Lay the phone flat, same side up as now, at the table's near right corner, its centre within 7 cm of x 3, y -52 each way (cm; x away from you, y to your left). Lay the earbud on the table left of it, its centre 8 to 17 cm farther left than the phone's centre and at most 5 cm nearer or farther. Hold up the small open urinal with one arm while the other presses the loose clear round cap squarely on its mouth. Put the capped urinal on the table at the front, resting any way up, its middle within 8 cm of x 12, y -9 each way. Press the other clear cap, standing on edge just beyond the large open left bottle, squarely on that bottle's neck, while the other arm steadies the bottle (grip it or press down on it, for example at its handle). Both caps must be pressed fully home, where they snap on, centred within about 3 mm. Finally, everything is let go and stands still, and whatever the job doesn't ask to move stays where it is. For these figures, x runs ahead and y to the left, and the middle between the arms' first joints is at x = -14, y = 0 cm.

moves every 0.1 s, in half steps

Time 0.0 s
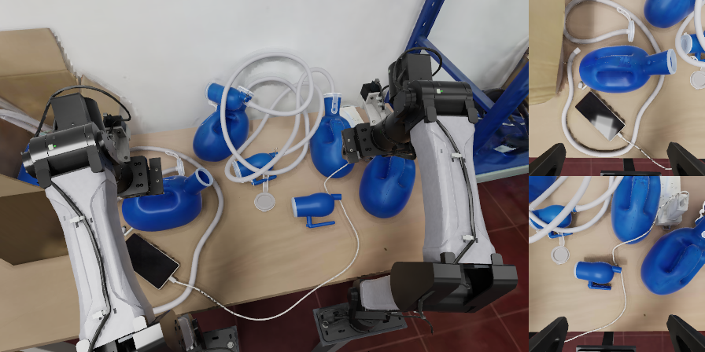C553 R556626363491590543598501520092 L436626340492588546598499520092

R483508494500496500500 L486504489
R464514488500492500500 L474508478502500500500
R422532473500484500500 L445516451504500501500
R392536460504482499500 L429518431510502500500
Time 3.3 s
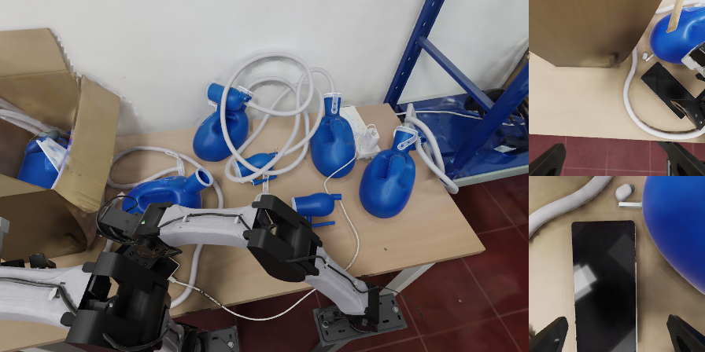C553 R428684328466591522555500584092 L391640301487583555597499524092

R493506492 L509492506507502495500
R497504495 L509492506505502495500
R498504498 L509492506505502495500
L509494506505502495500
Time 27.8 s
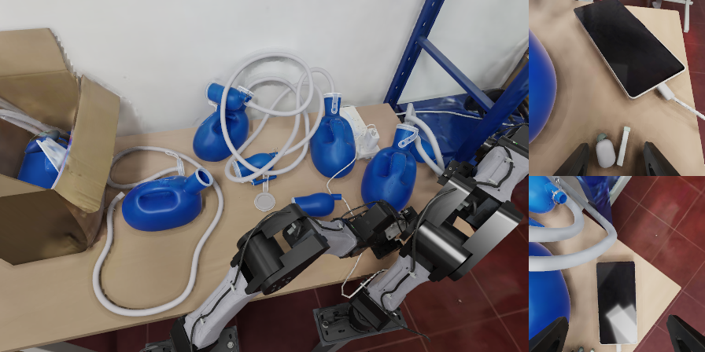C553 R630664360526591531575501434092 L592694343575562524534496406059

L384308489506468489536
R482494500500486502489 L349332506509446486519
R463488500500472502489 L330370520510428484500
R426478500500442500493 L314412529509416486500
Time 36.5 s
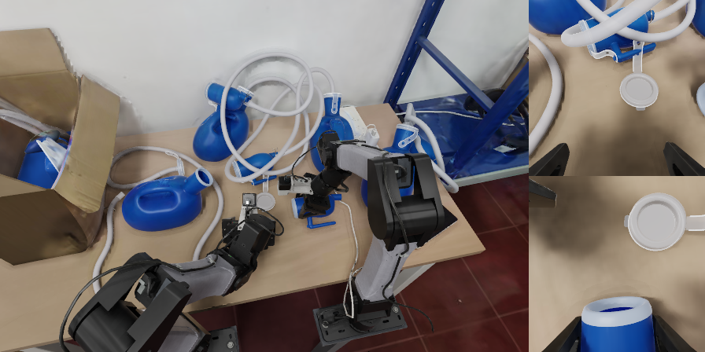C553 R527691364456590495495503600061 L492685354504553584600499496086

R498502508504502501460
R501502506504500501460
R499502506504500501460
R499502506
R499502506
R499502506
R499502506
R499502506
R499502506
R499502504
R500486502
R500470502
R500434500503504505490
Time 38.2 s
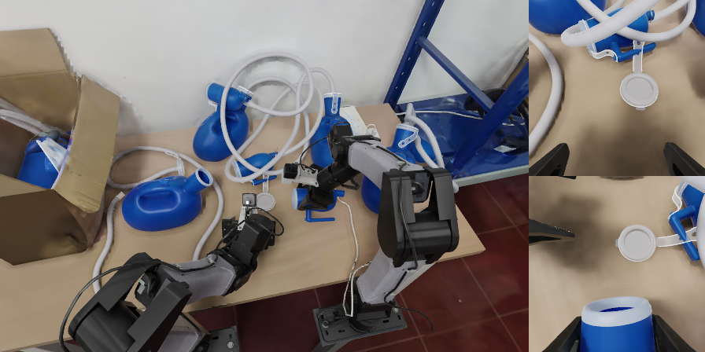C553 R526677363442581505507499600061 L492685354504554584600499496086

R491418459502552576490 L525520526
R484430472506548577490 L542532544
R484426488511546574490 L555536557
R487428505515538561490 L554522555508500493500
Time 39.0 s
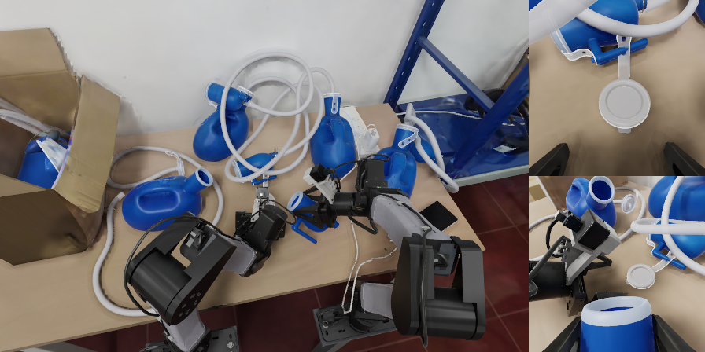C553 R524668355416546529539513591061 L499693363504555583600500495086

R505470513511504506490 L513500507505498495500
R506474510509504504490 L511502506505498497500
R504476509510502502490 L511502506505498497500
R507478508510502502490 L511502506505498497500
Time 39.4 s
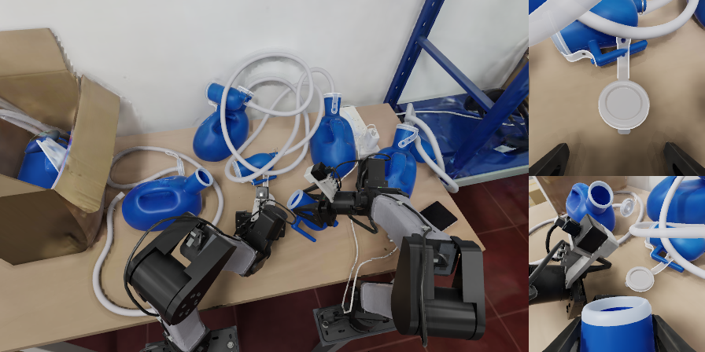C553 R524667355415544530539514591061 L500693363504555583600500495086

R507478508510502502490 L511502506
R507478508510502502490 L511504505
R507478508510502502490 L509502504
R507478508510502502490 L507500504
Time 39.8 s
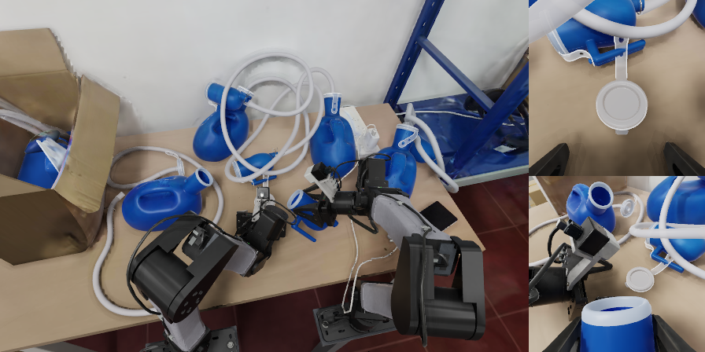C553 R524667355415544530539514591061 L500693364504555584600500495086

R507480508510502500490 L505500505
R507480508510502500490 L505500503
R506480510510502500490 L505500503
R507480508510502500490 L505502503
R507480508510502500490 L505502503
R507480508510502500490 L505500503
R507480508510502500490 L505502503
R507480508510502500490 L505502503
R505480507510502500490 L505502503
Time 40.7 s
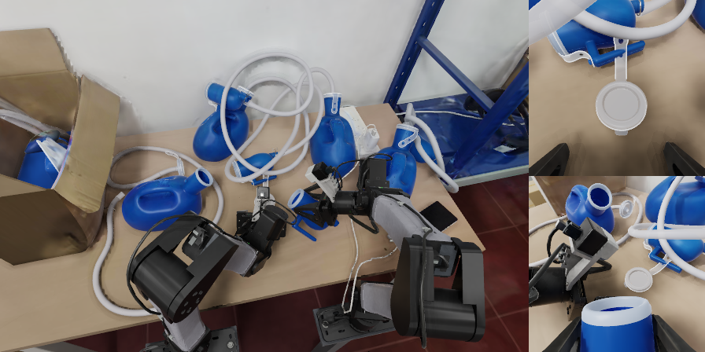C553 R524667356415544531540513591061 L500693364505554584600499495086

R503482507508502502490 L505502503
R501488506506500501490 L505502503
R501492504 L503500503
R501494504 L502498502
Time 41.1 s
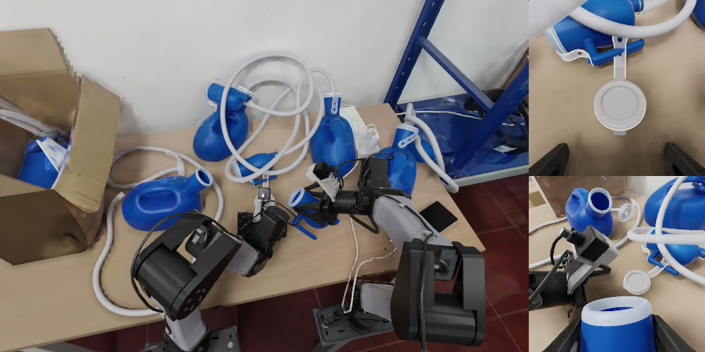C553 R524665356415543532540511591061 L501694364504554584600499496086

R501494504 L502496502
R501494504
R501494504
R501494504
R501494504
R501494504 L503502515
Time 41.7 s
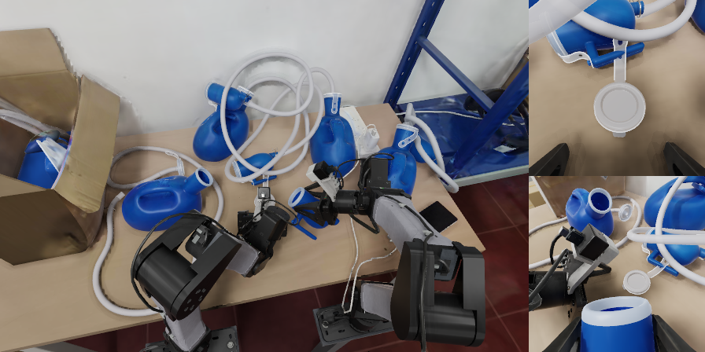C553 R524665356415542532540511591061 L501693364504553585600499496086

R501494504 L504506528
R501494504 L505512544
R499496504 L505514550
R499496504 L500516549
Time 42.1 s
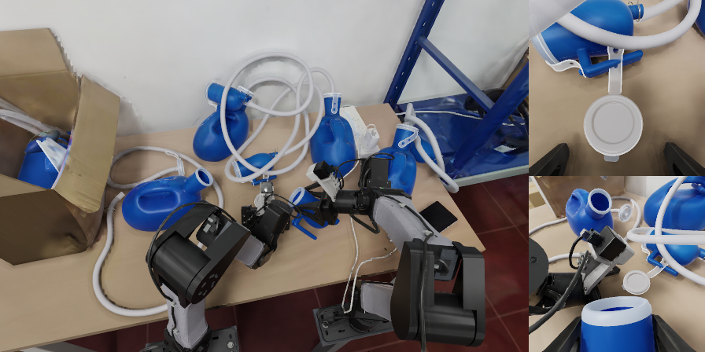C553 R524665356415542532540511591061 L503695370503553585600498498086

R499496504 L501514543
R500496502 L501512535498506502500
R500496502 L502512529498506502500
L500510518498506502500
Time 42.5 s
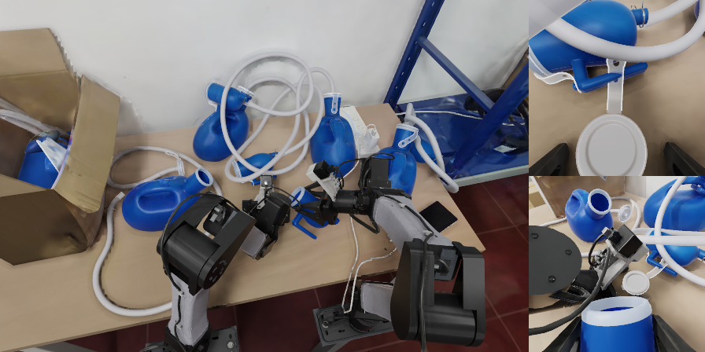C553 R524665356415542532540510591061 L503696376502552585600497499086

R500496502 L498510508497508503500
L497508503497508503500
L497506503497506503500
L496506501497506503460
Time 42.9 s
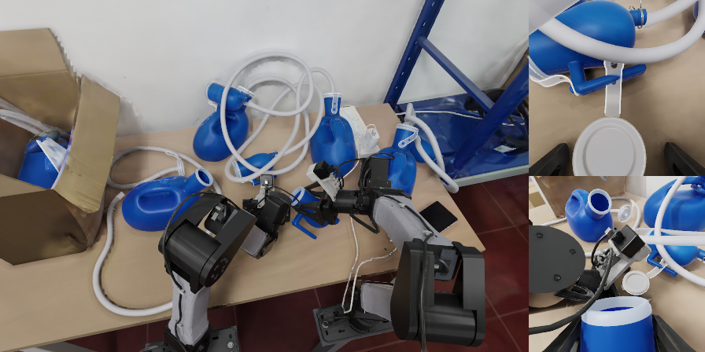C553 R524665356415542532540510591061 L503696377503552585600497499076

L496508501497506503460
L496508501497506503460
L496508501497506503460
L496508501497506503460
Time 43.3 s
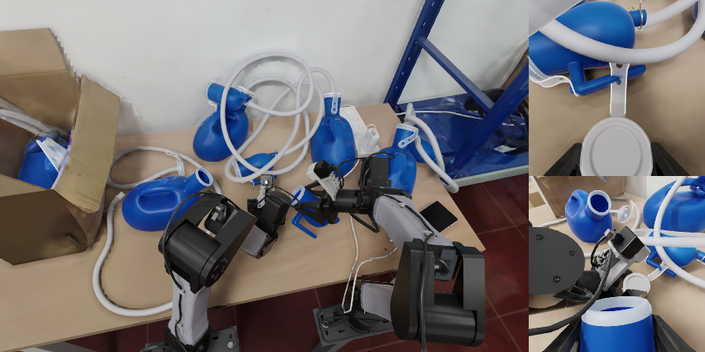C553 R524665357415542532540510591061 L504696377503552585600497498060

L496508501495506503460
L496508499497504503490
L497508497
L497508497
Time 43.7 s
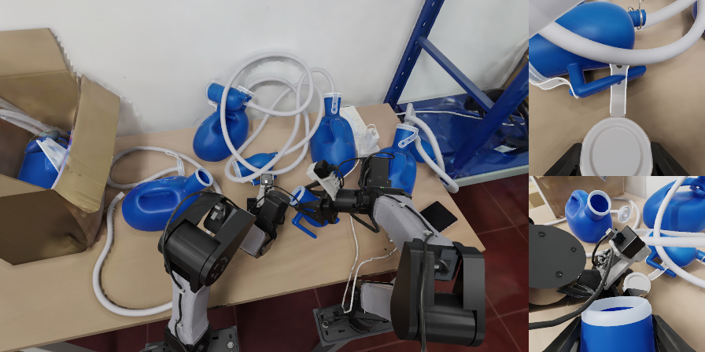C553 R524665357415542532540510591061 L503696377504552585600498497060

L497508497
L497508497
L497508497
L497508497
L497508495
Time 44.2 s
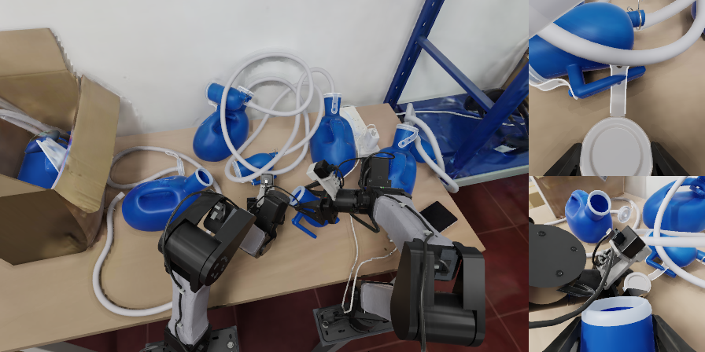C553 R524665357415542532540510591061 L503696377504552585600498496060

L497508495
L497508495
L497508495
L497508495
L497508495
L497506495
L497508495
L497506495
L497506495
L497506495
L497508495
L497506495
L497506495
L497506495
L497506495
L497506495
L497506495
L500496482
L501486467
L505464438496502499490
L507442413
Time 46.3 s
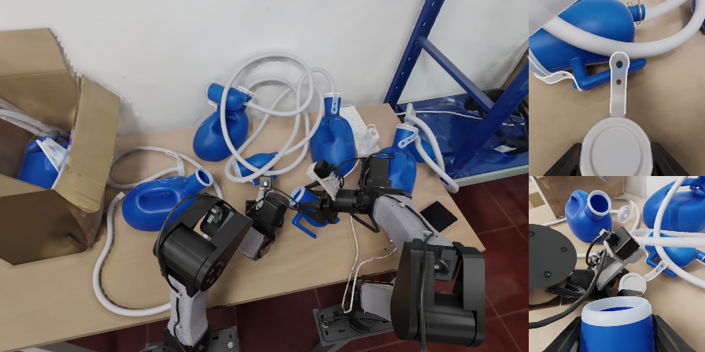C553 R524665357415542532540510591061 L503696372505555584600500495060

L511414404497508477490
L508388416500512455490
L500386433496520432490
L502396445492530416490
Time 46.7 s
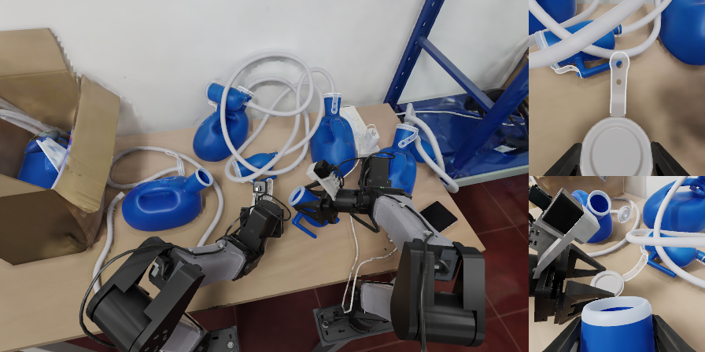C553 R524665357415542532540510591061 L504682360519553583598485487060

L504410452487538409490
L518414447486546405490
L533410444488552405490
L539402443490554406490
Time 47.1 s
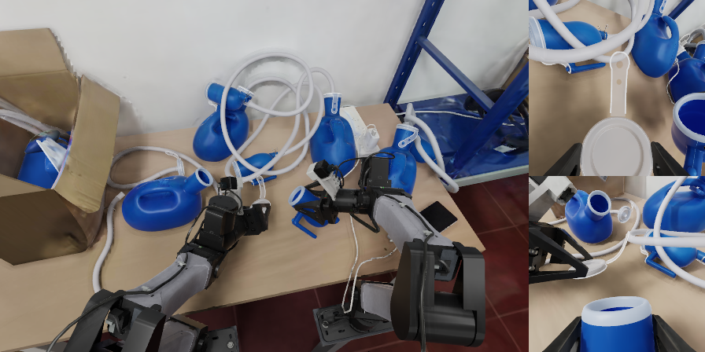C553 R524665357415542532540510591061 L498672355552543574578441479060

L548402449496550413490
L555402453503546421490
L559420462510536443490
L553440475512524464490
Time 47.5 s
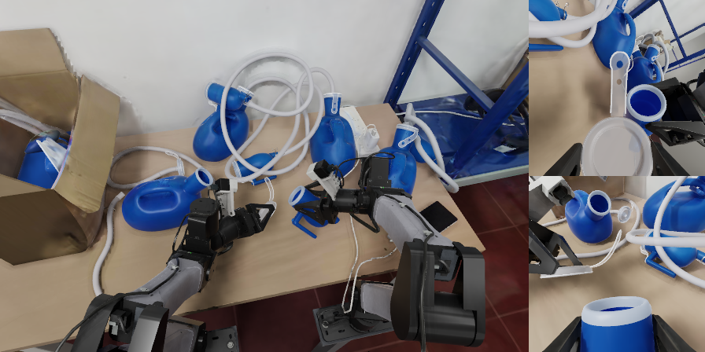C553 R524665357415542532540510591061 L503666350574527562551418474060

L538452486513514478490
L526454491514510485490
L518458494513508488490
L515464495510506490490
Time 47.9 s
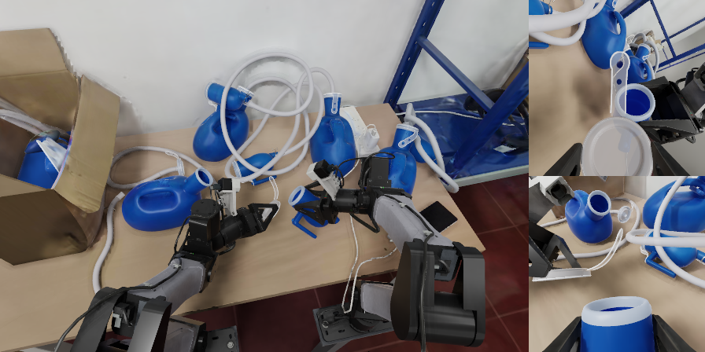C553 R524665357415542532540510591061 L505665349577523560547417471060

L513466495510506490490
L513466495510504490490
L513466495510504492490
L511468494510504492490
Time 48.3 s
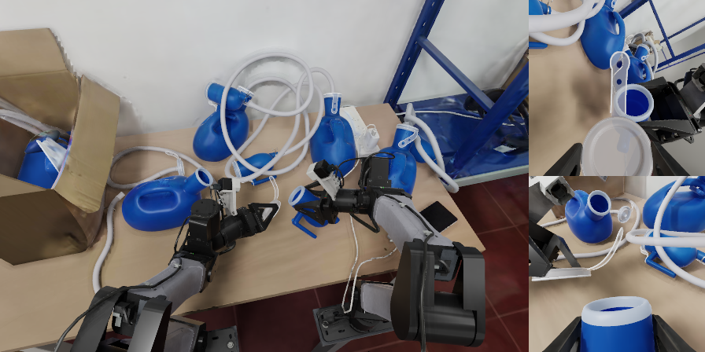C553 R524665357415542532540510591061 L506664350577522560546416471060

L511468494510504492490
L511468494510504492490
L511468494510504492490
L511470494510504492490
L511468494510504492490
L511472494510504494490
L511474494510504494490
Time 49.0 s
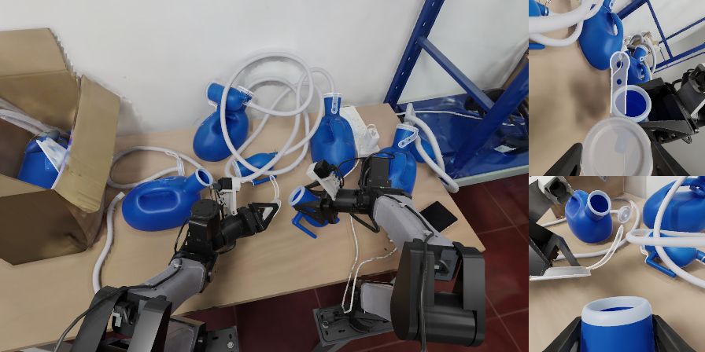C553 R524665357415542532540510591061 L506663350577521560546416471060

L510474494509504496490
L509476496507504495490
L507476495507504495490
L507476495507504495490
L509476496507504495490
L507476495507504495490
L507476495507502495490
L507476495507502495490
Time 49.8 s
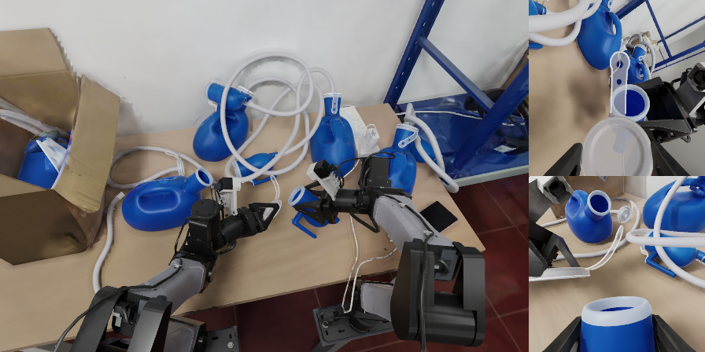C553 R524665357415542532540510591061 L506663349578520560545416470060

L507478495507502495490
L507476495507502495490
L507476495507502495490
L507478495507502495490
L507476495507502495490
L507476495507502495490
L507478495507502495490
L507476495507502495490
L507476495507502495490
L507476495507502495490
L507476495507502495490
L507476495507502495490
L505478497507502495490
L502480498507502495490
L502486500507502497490
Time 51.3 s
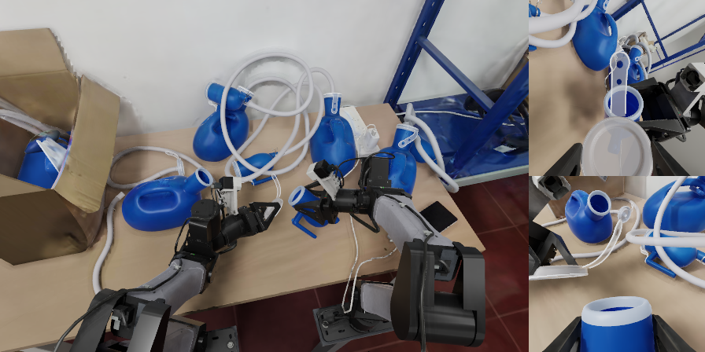C553 R524665357415542532540510591061 L507661349578518560544416468060

L502490498
L502494498
L502494498
L500496498
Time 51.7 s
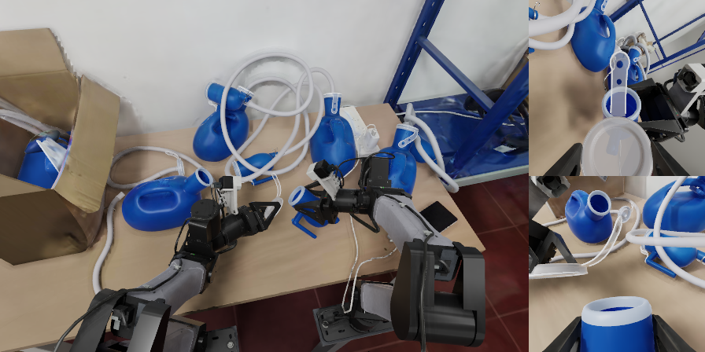C553 R524665357415542532540510591061 L507661349578517560543416467060

L500496498
L500496498
L512494513
L523492527
L535490546
L540482568
L541472574506494499490
